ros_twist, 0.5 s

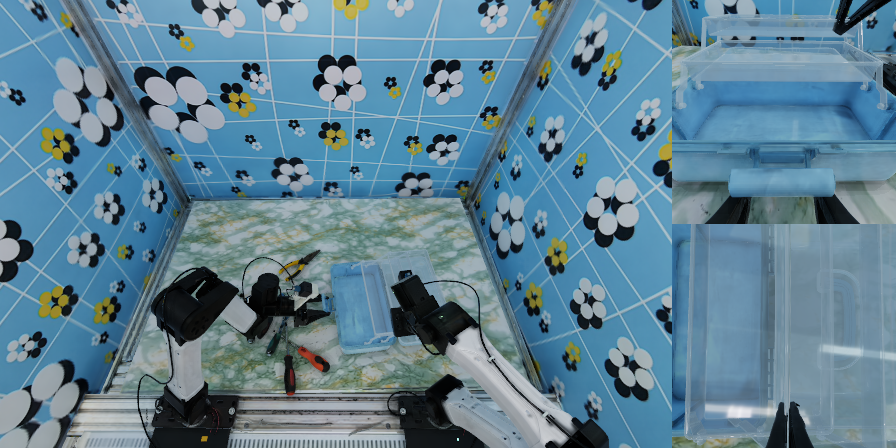R 197 -226 135, 45 3 -89, 12 -99 2, 2. L 259 -12 64, 11 -96 -24, -99 -12 2, 45. Camera -114 -53 901, 63 1 -77, 1 -100 -1

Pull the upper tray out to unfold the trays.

right_twist: {linear: {x: 0.001, y: 0.000, z: 0.001}, angular: {x: 0.00, y: 0.01, z: 0.00}}
right_gripper: {position: 0.000}
left_twist: {linear: {x: -0.005, y: 0.000, z: -0.001}, angular: {x: -0.01, y: 0.02, z: -0.04}}
left_gripper: {position: 0.034}
